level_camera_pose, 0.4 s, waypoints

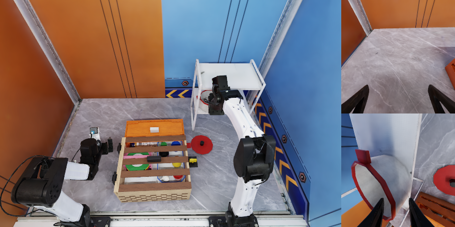R 207 675 629, 1 81 58, -1 58 -81, 40. L -375 810 521, -16 41 90, 99 9 14, 97. Camera 891, -1 76 65, 100 1 0
R552669407501581558499558419040 L406702380484541590599509514097

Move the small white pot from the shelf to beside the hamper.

hold
